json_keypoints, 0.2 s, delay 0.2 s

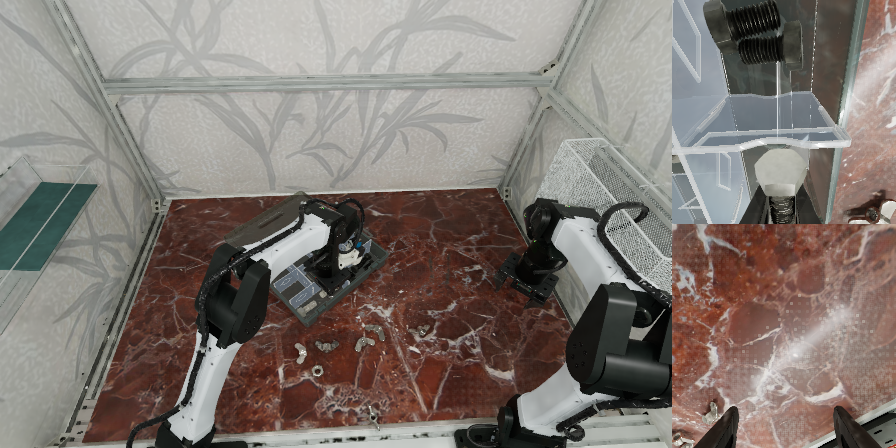R 266 -373 123, -1 1 -100, -70 -72 0, 59. L 349 37 49, -3 -2 -100, -77 -63 4, 15. Camera -120 36 816, 67 -3 -74, -5 -100 0
{"right": {"points": [267.5, -375.2, 242.9, 293.5, -345.2, 123.0, 238.5, -401.7, 122.8]}, "left": {"points": [352.4, 39.8, 168.8, 335.1, 26.2, 49.5, 362.1, 48.3, 48.2]}}

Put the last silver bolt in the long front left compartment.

{"right": {"points": [267.4, -375.2, 242.9, 293.9, -344.9, 123.0, 238.1, -402.0, 122.8]}, "left": {"points": [352.9, 40.2, 151.3, 343.4, 33.6, 31.4, 358.6, 46.6, 31.1]}}
